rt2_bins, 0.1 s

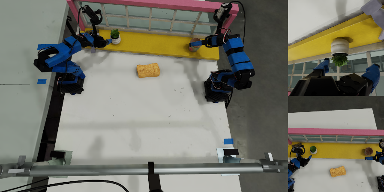R 189 -264 124, 56 15 -82, 25 -97 -1, 89. L 190 186 106, 61 -48 -63, 61 79 -1, 75. Camera -279 -3 668, 33 0 -94, 6 -100 2

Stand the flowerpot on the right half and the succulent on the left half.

0 128 128 128 128 128 128 55 128 128 128 128 128 128 84
